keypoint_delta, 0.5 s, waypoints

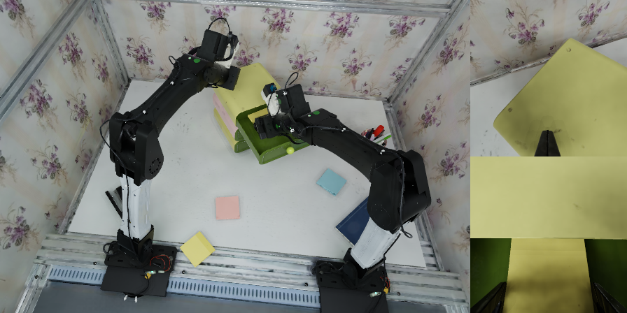R 115 688 595, -33 70 63, 89 2 45, 77. L -6 611 717, 33 66 68, 90 -1 -43, 0. Camera 875, 1 83 56, 100 -2 0

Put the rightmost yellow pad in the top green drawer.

R499510504491498500517495509 L506542505509496499502496504
